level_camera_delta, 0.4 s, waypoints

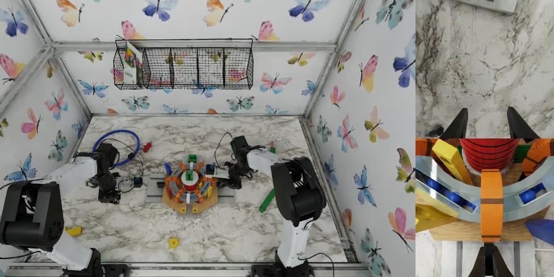R 57 841 445, -49 87 0, 1 0 100, 10. L -351 827 385, 0 100 0, 19 0 -98, 48. Camera 883, 0 78 63, 100 0 0

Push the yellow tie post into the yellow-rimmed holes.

R488498502501500501490 L440490450493493531501
